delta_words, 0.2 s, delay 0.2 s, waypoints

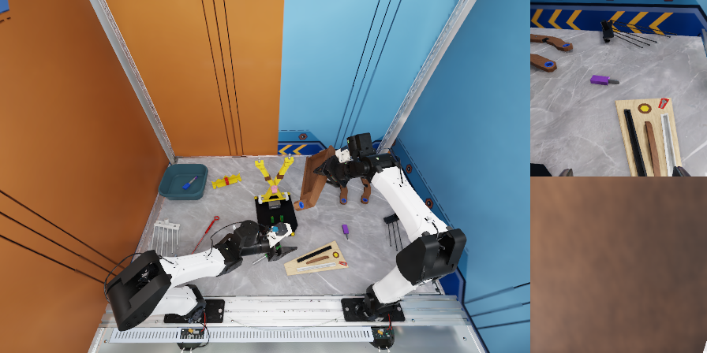R 195 615 523, -55 71 44, 68 69 -26, 43. L 80 722 316, 93 29 24, 24 4 -97, 57. Camera 876, -1 76 64, 100 1 0

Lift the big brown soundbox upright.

R left 5 up 10 near 40 tipnear 9 cw 2 tipleft 12 close 43 L left 10 up 50 away 20 tipaway 11 cw 3 tipright 11 open 1
